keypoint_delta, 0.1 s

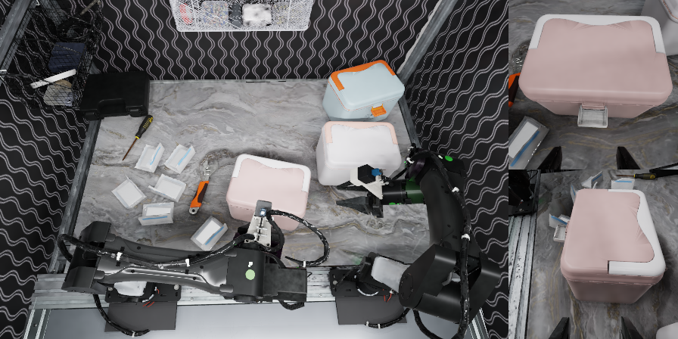R 224 688 286, -87 48 13, 16 0 99, 39. L 20 687 198, 12 65 75, 98 2 -18, 46. Camera 897, 1 89 46, 100 -1 0

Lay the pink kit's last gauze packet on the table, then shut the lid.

R500500500499500496501500504 L497488499509496501500500503
